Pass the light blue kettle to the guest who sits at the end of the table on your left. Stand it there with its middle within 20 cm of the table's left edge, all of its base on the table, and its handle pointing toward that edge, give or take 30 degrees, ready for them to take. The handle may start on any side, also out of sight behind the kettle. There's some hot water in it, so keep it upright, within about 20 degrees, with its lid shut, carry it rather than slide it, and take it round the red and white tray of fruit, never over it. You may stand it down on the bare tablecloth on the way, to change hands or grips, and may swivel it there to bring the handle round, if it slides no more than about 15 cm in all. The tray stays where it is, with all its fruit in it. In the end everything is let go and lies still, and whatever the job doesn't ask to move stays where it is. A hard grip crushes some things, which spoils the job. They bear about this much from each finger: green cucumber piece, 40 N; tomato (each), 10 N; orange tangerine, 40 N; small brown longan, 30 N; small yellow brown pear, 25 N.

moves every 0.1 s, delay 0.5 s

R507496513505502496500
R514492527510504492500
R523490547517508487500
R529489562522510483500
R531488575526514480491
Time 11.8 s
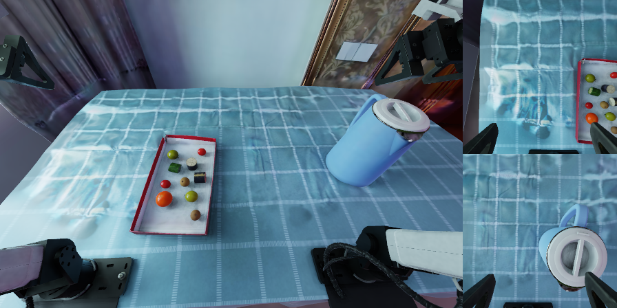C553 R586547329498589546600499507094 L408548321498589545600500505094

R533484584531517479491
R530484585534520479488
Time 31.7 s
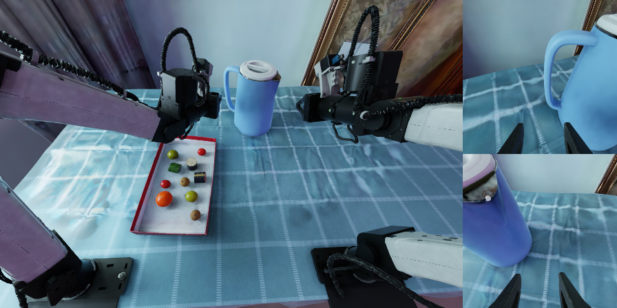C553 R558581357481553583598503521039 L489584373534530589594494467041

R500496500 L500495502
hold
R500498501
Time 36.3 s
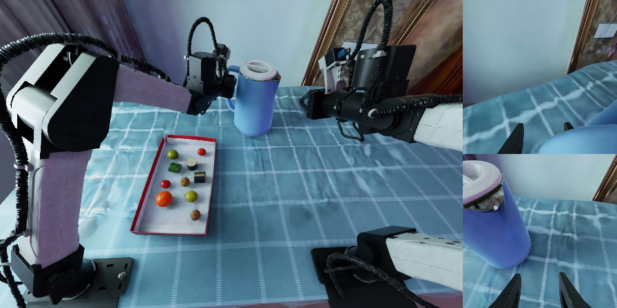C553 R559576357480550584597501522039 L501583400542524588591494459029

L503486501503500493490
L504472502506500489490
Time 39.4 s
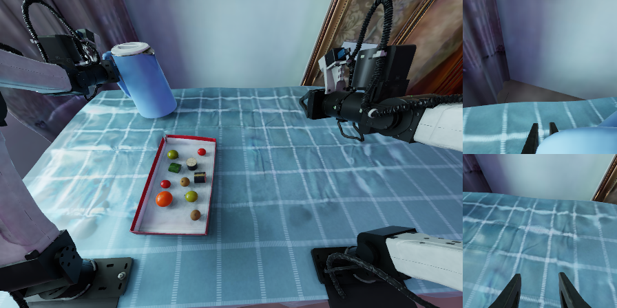C553 R559576357480550584597501522040 L393581408507531595599488497012

L456403460526499510490
L469411468526500511490
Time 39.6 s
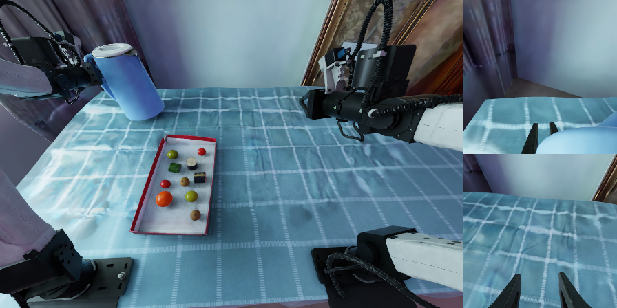C553 R559576357480550584597501522040 L380581403503531595599488501012

L480417476526501512490
L494426487525503512490
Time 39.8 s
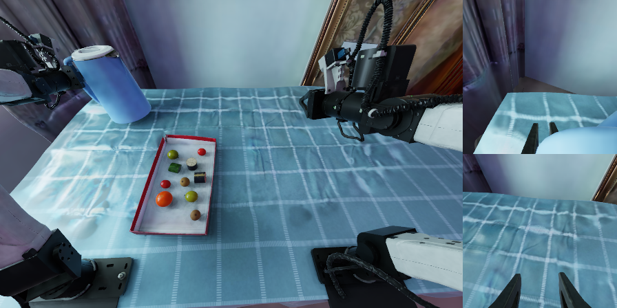C553 R559576357480550584597501522040 L367581396498531595599487506012

L502435494524504512490
L509447500520505510490
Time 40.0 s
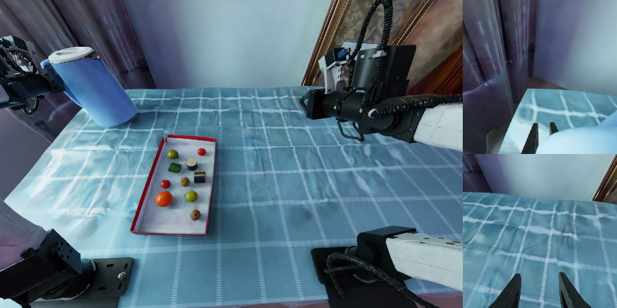C553 R559576357480550584597501522040 L355581389493530595599487512012

L510460502516505508490
L509472502511504506490
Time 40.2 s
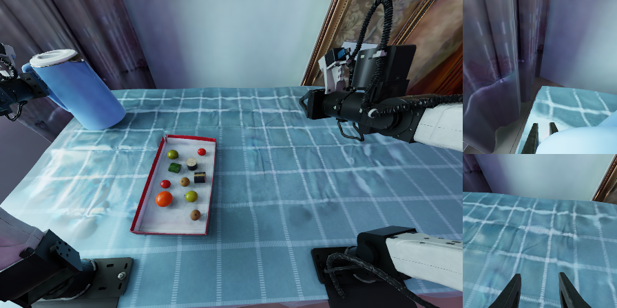C553 R559576357480550584597501522040 L346581383488529595598488516012

L507483502507504505490
L505486502505503504490
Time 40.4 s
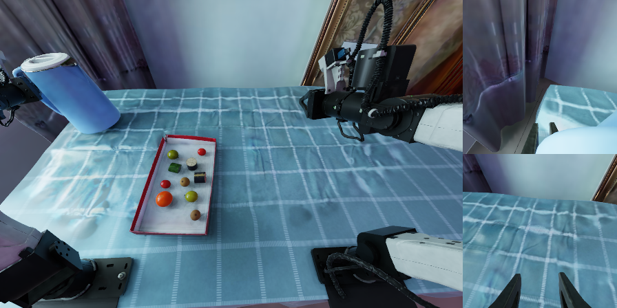C553 R559576357480550584597501522040 L342582380485527595598489519012

L505494501503502503490
L505495501503502502490
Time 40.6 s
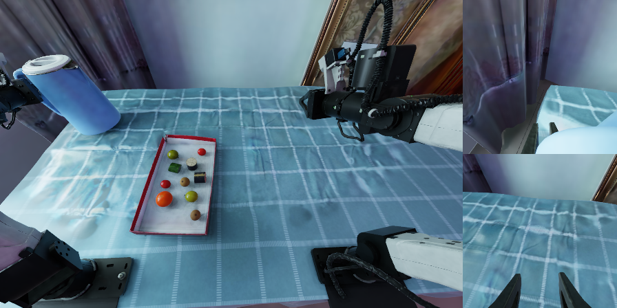C553 R559576357480550584597501522040 L343583379485526595598490518012

L505496501503502501490
L504496501503501501529
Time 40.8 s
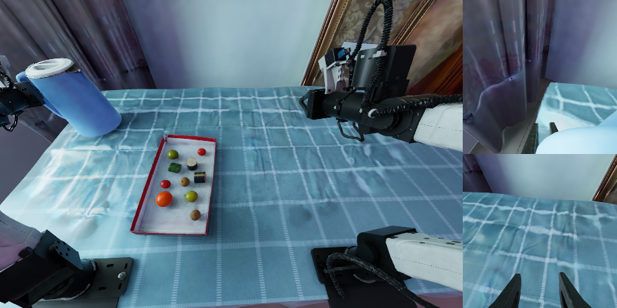C553 R559576357480550584597501522040 L343584379485527595598491518012

L504496501503501501529
L504496501503501501522
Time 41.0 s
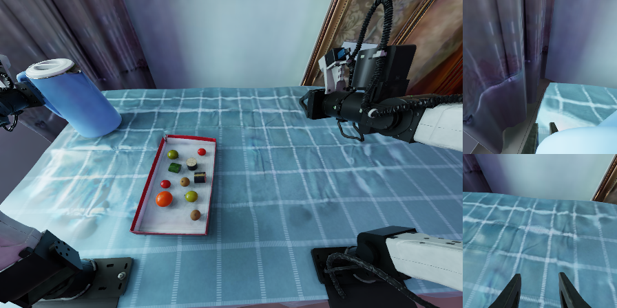C553 R559576357480550584597501522040 L344584379486526595598492517012

L504497500
L504498500
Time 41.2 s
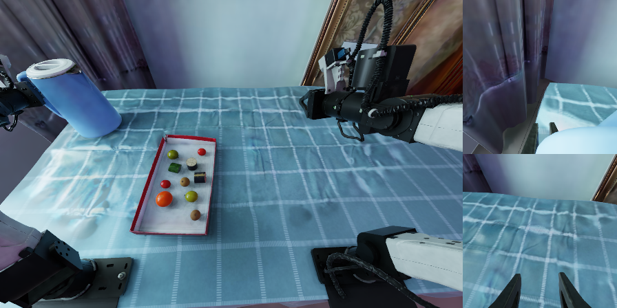C553 R559576357480550584597501522040 L344584379486526596598493516012

L504499500
L503500500
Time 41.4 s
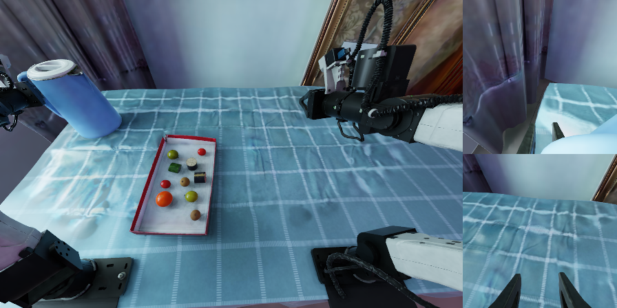C553 R559576357480550584597501522040 L344584379486526596598493516028

L503500500
L502501500
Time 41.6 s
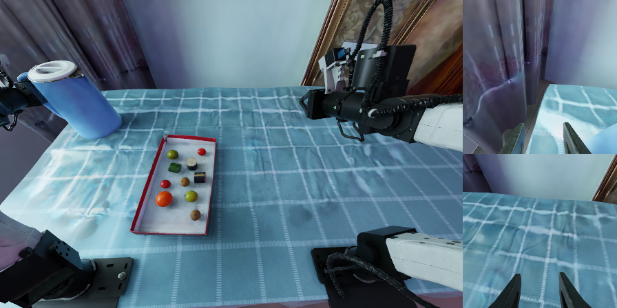C553 R559576357480550584597501522040 L344583379486525596598492516039

L502501500
hold
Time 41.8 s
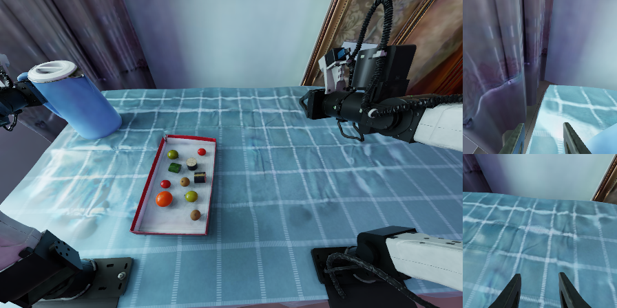C553 R559576357480550584597501522040 L344583379486524596598493516039

hold
hold
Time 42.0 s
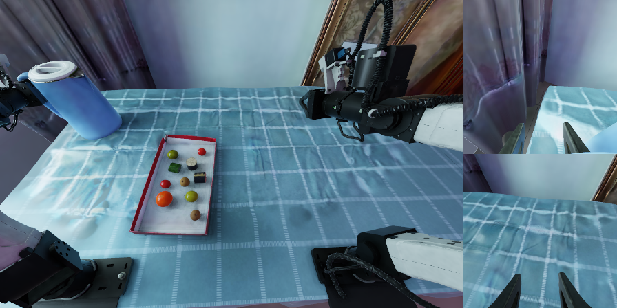C553 R559576357480550584597501522040 L344583379487523596599493515039

hold
L503498496500501501500
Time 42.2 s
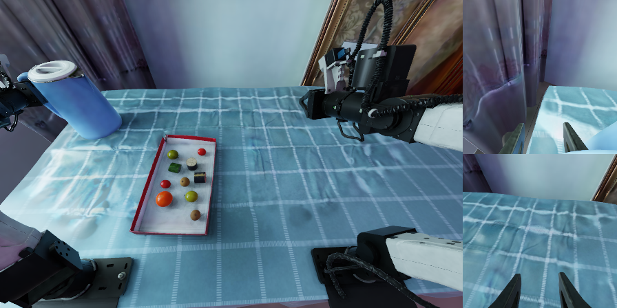C553 R559576357480550584597501522040 L344583379487523596599493515039

L505495492501503501500
L508492480502504502500
L508484470503504503500
L508475455504503504500
L506467446505503506500
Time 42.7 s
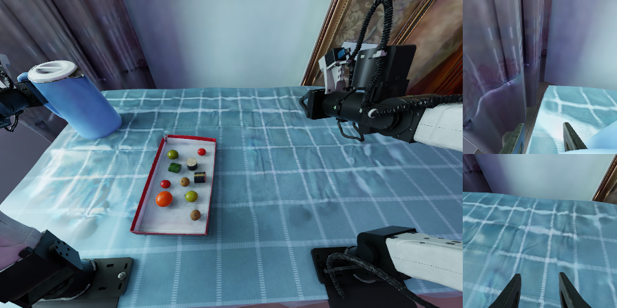C553 R559576357480550584597501522040 L344583379487523596599493515039

L502467446505501506500
L498471452504499507500
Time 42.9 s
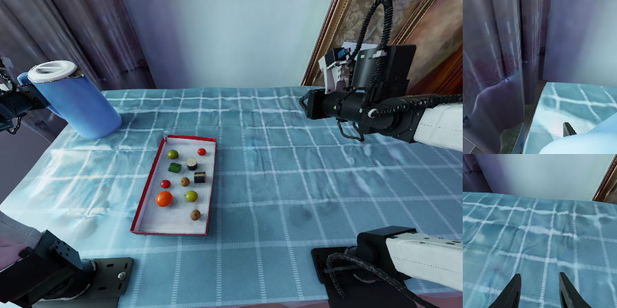C553 R559576357480550584597501522040 L346586378489525596599491514039

L496478466503498506500
L495483476502498505500
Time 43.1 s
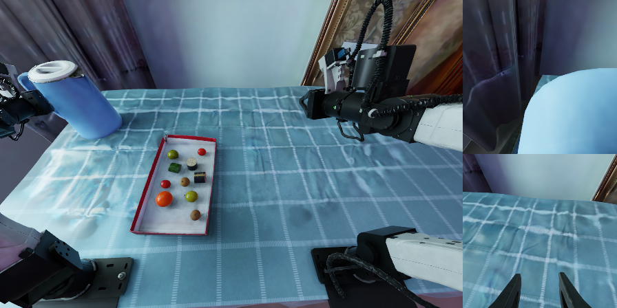C553 R559576357480550584597501522040 L349589373491527596599489512039

L495485486502498505500
L495486491502499505500
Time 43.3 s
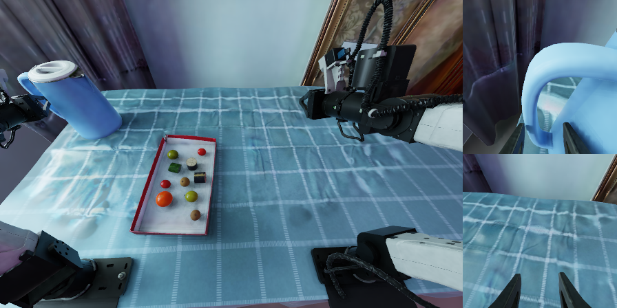C553 R559576357480550584597501522040 L350586365492526596599488512039

L496486494502499506500
L495485494502499506500
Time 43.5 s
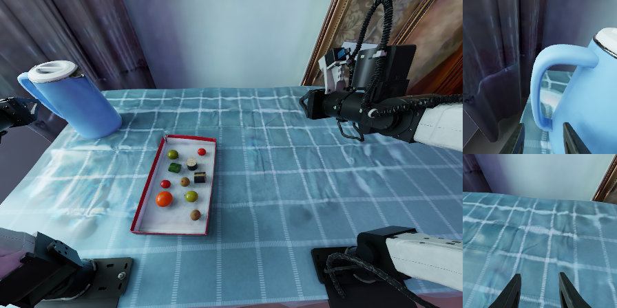C553 R559576357480550584597501522040 L350584357490525596598488513039

L495485494502499506500
L495485495502499506500
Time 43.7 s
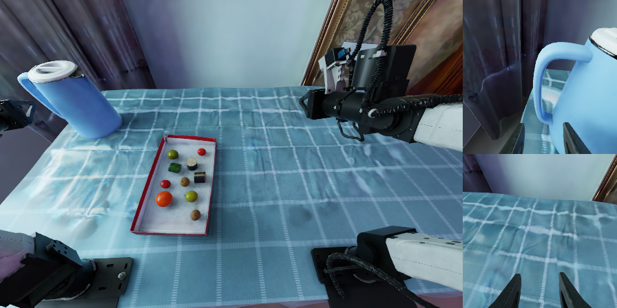C553 R559576357480550584597501522040 L350583355490525596598488514039

L495487495502499505500
L497492497501500503500
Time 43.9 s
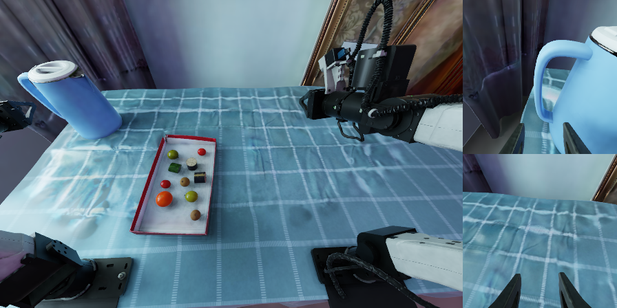C553 R559576357480550584597501522040 L350583354490525596598488514039

L499497499
hold
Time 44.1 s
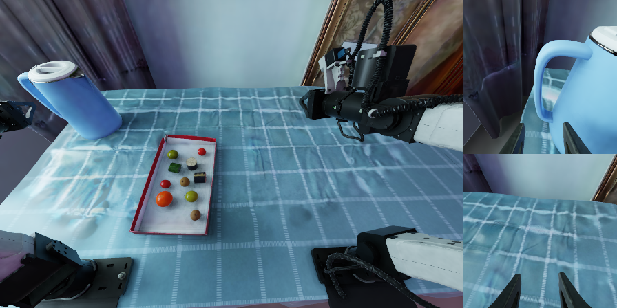C553 R559576357480550584597501522040 L350583354489525596598488514039

hold
hold
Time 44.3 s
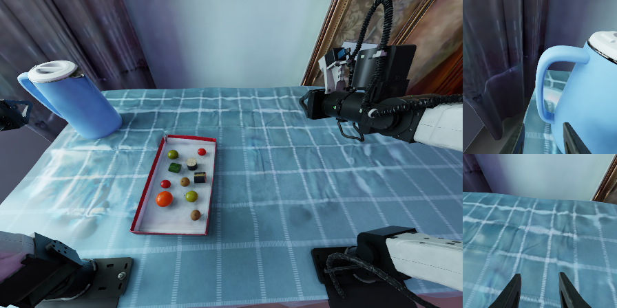C553 R559576357480550584597501522040 L350581353488524596599490514039

hold
hold
